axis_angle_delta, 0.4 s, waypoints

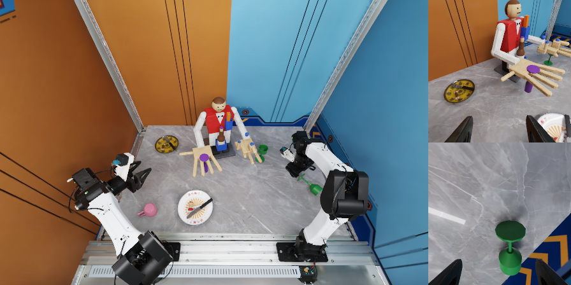R 342 -366 106, 9 -26 -96, 54 -80 26, 76. L 248 340 293, 81 -53 -25, -56 -83 -4, 57. Camera -123 55 885, 64 1 -77, 0 -100 -1

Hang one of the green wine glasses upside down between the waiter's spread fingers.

right position: 0.5 -1.4 -1.5; rotation: -0.91 0.38 -0.17 10.9; gripper: 7.7
left position: 0.1 0.0 -0.5; rotation: -0.80 0.61 -0.01 2.1; gripper: 5.6
